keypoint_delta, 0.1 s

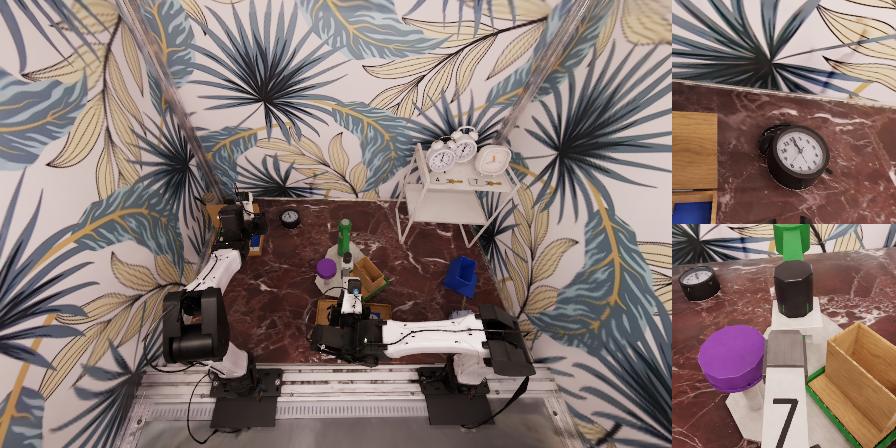R 48 697 292, -6 38 92, 99 10 2, 20. L -248 686 570, 15 43 89, 97 -23 -5, 9. Camera 887, 2 79 62, 100 -3 0

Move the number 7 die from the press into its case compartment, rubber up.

R505476475481509488451516490 L546487449557475492501527491
